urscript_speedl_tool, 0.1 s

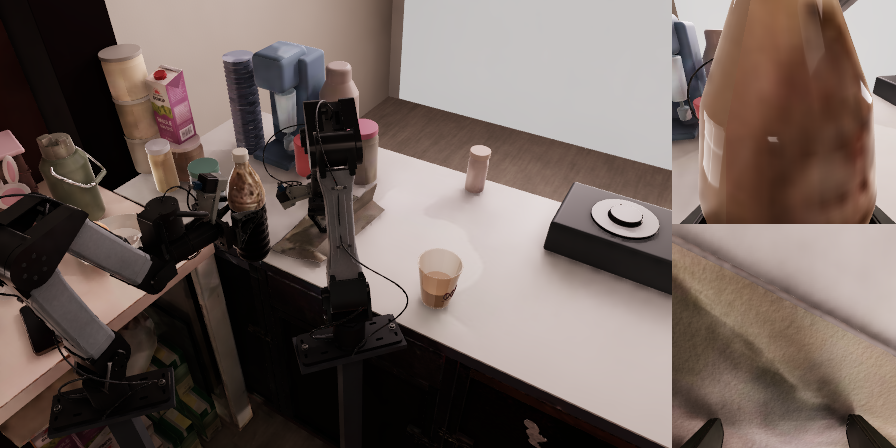R -49 818 1015, -1 100 -1, 5 1 100, 70. L -200 638 837, 68 2 73, 73 0 -68, 71. Camera 837, -2 63 77, 100 2 0

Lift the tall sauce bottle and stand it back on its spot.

speedl(in_tool([0.059, -0.112, -0.003, -0.10, 0.25, -0.10]), a=5) # right
rq_move(61) # right
speedl(in_tool([0.000, 0.000, 0.000, 0.00, 0.00, 0.00]), a=5) # left
rq_move(88) # left
